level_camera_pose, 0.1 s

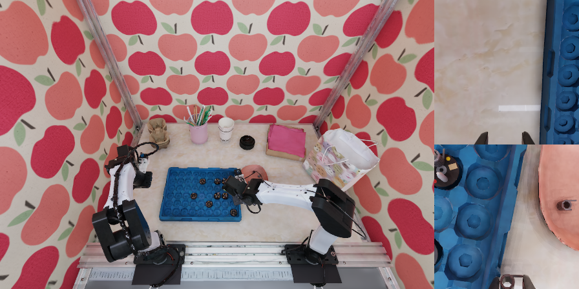R 121 829 370, 3 89 45, 97 -13 19, 16. L -316 761 387, 0 97 24, 100 0 -2, 26. Camera 875, 0 78 63, 100 0 0
R530707342503589545597487519016 L421690347500597524600500498026

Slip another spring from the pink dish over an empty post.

R522701343500571571600494507009
